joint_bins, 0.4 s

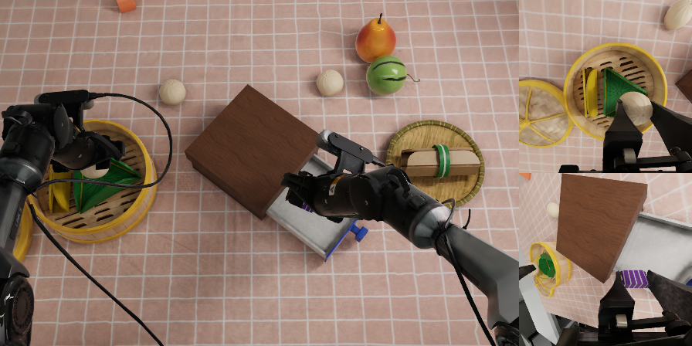R joints 32 95 -57 19 32 39, 310 -67 99, 27 37 -89, -29 -85 -44, 43. L joints -2 102 -78 -1 57 -3, 392 287 113, 20 0 -98, 2 -100 0, 41. Camera 16 7 941, 38 0 -93, -5 -100 -2

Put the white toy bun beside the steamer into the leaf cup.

139 121 139 110 98 103 99 128 128 128 128 127 128 92
